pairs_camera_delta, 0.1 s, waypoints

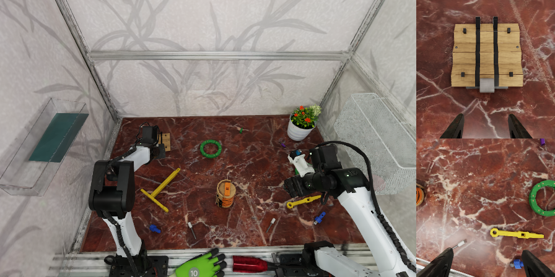R 318 165 774, -15 25 96, 94 -27 22, 77. L -247 63 1010, -9 7 99, 99 -11 10, 49. Camera 885, 1 -63 -78

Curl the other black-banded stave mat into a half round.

R: position x=+1 y=-1 z=+0 rotation rx=-0.1 ry=+0.0 rz=+0.4 grip=-1 | L: position x=-1 y=+5 z=+28 rotation rx=-0.2 ry=-0.2 rz=-0.2 grip=-1
